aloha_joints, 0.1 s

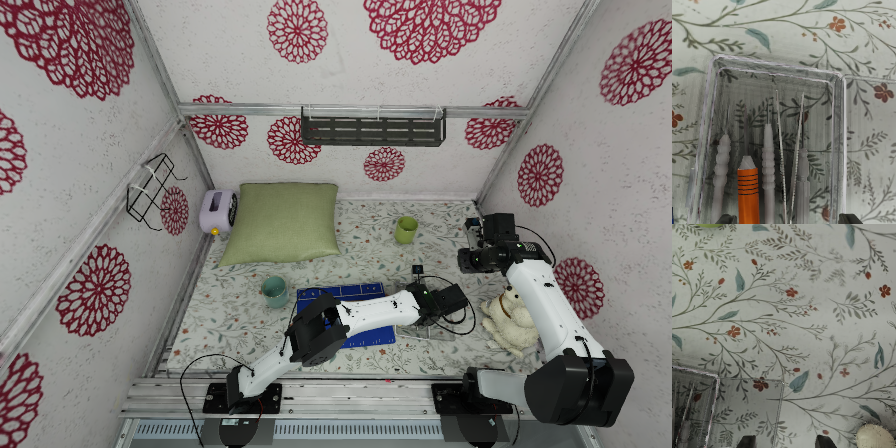R joints -3 74 67 -54 -1 -6, 314 -318 196, 50 -2 -86, 4 -100 5, 27. L joints -71 135 118 -52 -26 -65, 238 -186 83, 53 -18 -83, -8 -98 16, 48. Camera -132 71 868, 66 -1 -75, 0 -100 2
[-1.247, 2.358, 2.063, -0.904, -0.450, -1.139, 0.51, -0.058, 1.295, 1.177, -0.943, -0.021, -0.106, 0.29]

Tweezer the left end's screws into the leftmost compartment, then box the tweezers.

[-1.269, 2.193, 1.963, -0.968, -0.455, -1.164, 0.64, -0.058, 1.295, 1.177, -0.943, -0.021, -0.106, 0.30]
